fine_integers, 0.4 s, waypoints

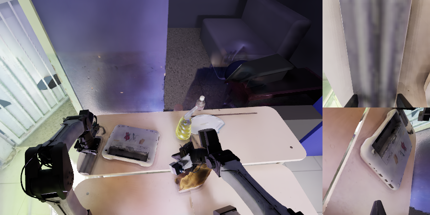R 248 -92 123, 33 72 -61, 66 29 70, 0. L 330 308 32, 1 9 -100, -12 -99 -10, 46. Camera -92 -4 800, 68 -5 -73, -5 -100 2
24782,-9210,12277,-12451,-24946,-13799,0,32991,30788,3169,-30405,1901,-80,4618

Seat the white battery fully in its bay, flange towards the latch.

24774,-9216,12281,-12465,-24940,-13790,0,32980,30758,3068,-30369,1905,42,3294
